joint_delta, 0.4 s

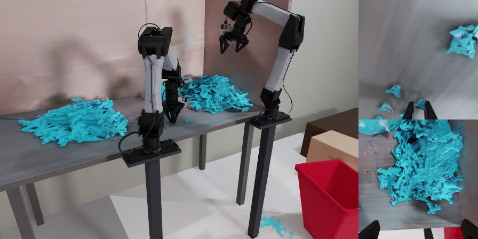R joints 15 77 97 -84 7 14, 272 -258 312, 44 -1 -90, -1 -100 0, 95. L joints -43 101 56 -45 1 19, 211 110 21, 0 -2 -100, -88 -47 1, 14. Camera -767 620 505, 80 -45 -40, -49 -87 0

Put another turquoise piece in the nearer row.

L505508504503500514499
